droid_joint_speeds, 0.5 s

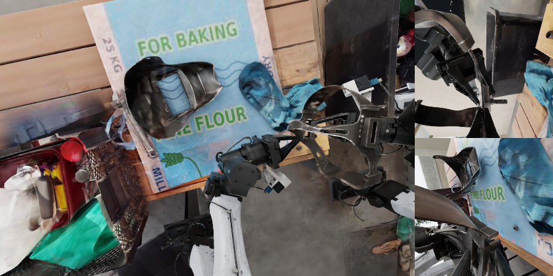R joints 22 84 54 -15 -43 56, 307 -66 170, 23 82 -53, -16 -50 -85, 29. L joints -29 103 36 64 56 93, 283 -5 171, 9 -100 -3, 2 3 -100, 3. Camera 432 235 623, -19 -6 -98, -23 -97 10

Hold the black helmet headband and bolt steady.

[0.01, 0.01, -0.03, 0.05, 0.00, 0.02, 0.81, 0.00, 0.00, 0.00, 0.00, 0.00, 0.00, 1.00]
